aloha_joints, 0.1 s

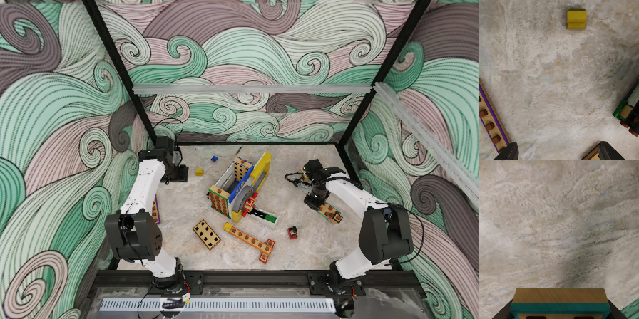R joints 11 93 67 -60 12 -36, 300 -280 91, 12 -19 -97, 72 -66 22, 63. L joints 4 92 87 -65 1 4, 360 326 190, 33 0 -94, 0 -100 0, 63. Camera -116 52 876, 65 1 -76, 0 -100 -1
[0.068, 1.607, 1.513, -1.135, 0.021, 0.069, 0.66, 0.196, 1.617, 1.176, -1.052, 0.214, -0.634, 0.66]

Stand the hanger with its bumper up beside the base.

[0.068, 1.607, 1.513, -1.135, 0.021, 0.069, 0.67, 0.225, 1.568, 1.230, -0.927, 0.245, -0.454, 0.23]
